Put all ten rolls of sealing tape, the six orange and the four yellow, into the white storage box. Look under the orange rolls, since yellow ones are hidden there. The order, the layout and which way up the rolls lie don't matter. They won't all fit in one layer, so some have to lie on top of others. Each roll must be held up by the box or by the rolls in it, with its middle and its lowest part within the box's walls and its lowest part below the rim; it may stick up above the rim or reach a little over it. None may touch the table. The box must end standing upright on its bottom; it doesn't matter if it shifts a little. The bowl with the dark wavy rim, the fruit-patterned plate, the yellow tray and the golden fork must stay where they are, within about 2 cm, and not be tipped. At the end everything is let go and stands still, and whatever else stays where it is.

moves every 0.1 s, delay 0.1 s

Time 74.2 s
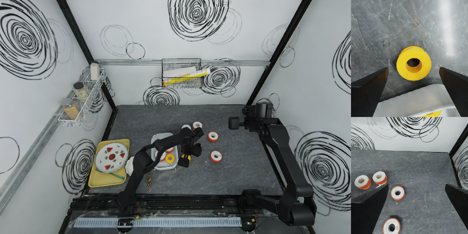C550 R588648369494564577600499508085 L518715346506600499478500402074

L500511500498493497500
L500512500499497499500
L501511500
L500512499
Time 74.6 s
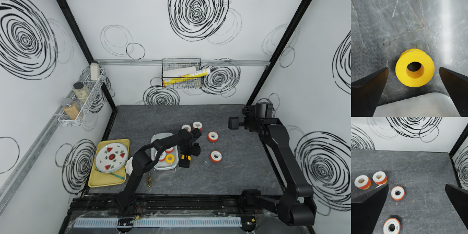C550 R588648369494564577600499508085 L518719346509600498485500401074

L500508500500500500470
L499504499500500500470
L500501500500500500484
L499501499499501500492
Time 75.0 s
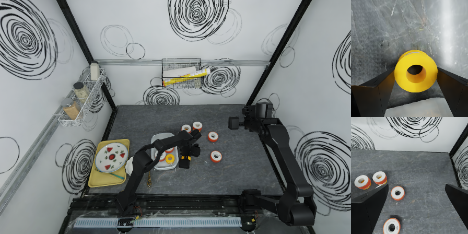C550 R588648369494564577600499508085 L518721346510600499485500401053

L499501500499501500492
L500501500500500500492
L500493499
L499485499
